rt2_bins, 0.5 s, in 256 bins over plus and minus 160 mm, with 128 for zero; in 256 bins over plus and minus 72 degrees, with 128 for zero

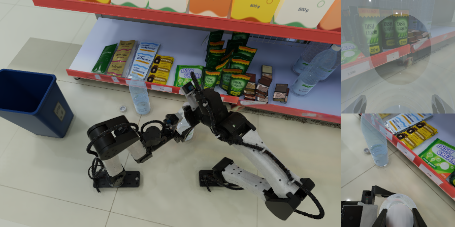R 213 -75 286, 66 43 -61, 58 -82 5, 29. L 220 -77 151, 60 -80 -2, -80 -60 -1, 76. Camera -192 -19 961, 49 1 -87, -1 -100 -2

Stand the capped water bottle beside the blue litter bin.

0 128 130 128 128 127 91 188 128 128 128 128 128 158 155
